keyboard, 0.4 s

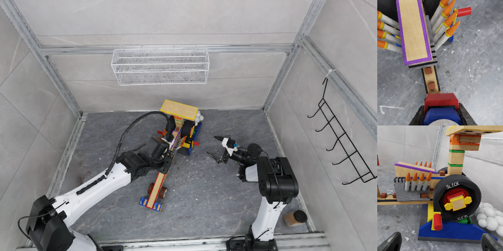R 129 766 479, -91 -2 42, 42 -21 88, 82. L -81 736 387, 28 80 53, 88 0 -48, 31. Camera 912, 2 79 61, 100 -2 0

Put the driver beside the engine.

R> x1 L> a6 f20 w5 q5 x10
